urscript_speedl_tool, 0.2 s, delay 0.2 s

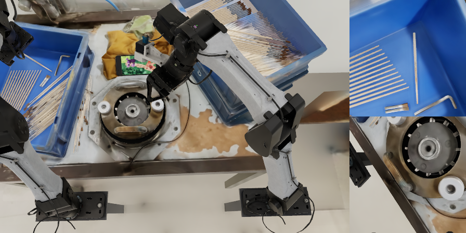R -44 663 304, -48 84 -25, 53 50 68, 60. L -477 710 463, -32 91 27, 54 -6 84, 60. Camera 877, 0 94 34, 100 0 0

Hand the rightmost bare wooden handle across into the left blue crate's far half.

speedl(in_tool([0.000, 0.000, 0.000, 0.00, 0.00, 0.00]), a=5) # right
rq_move(95) # right
speedl(in_tool([0.003, 0.000, -0.005, -0.01, 0.01, -0.01]), a=5) # left
rq_move(94) # left
